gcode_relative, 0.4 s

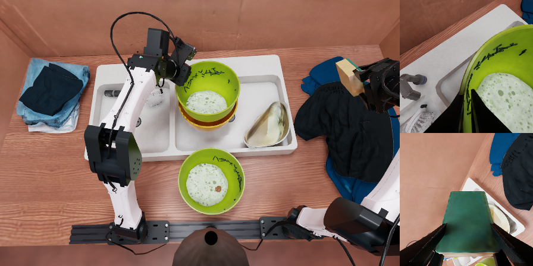R 339 -371 372, 73 16 -67, -54 -47 -70, 55. L 508 71 206, 45 -47 -76, -66 -75 7, 7. Camera 3 19 887, 38 2 -93, -3 -100 -4

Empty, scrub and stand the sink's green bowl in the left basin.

T1 G91 G1 X0.0 Y0.0 Z0.0 A0.0 B0.0 C0.0 S14.2
T2 G91 G1 X1.7 Y-20.5 Z71.9 A2.8 B-5.4 C-2.8 S0.0
